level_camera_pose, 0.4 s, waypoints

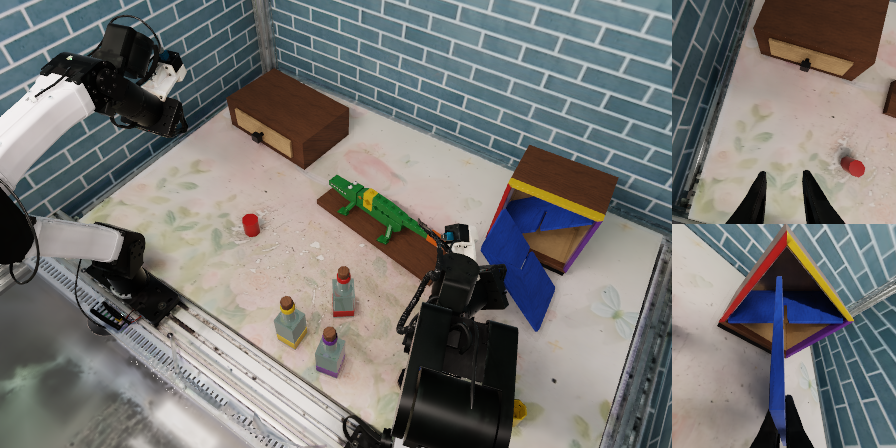R 283 693 443, 71 27 65, 60 -71 -36, 5. L -314 595 716, 21 82 54, 93 0 -37, 29. Camera 817, 0 78 62, 100 0 0
R571673361571527565560429464005 L422649429521582554593500463029

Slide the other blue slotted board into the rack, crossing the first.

R571671361571525566560429462000 L421648430519582554594500466030
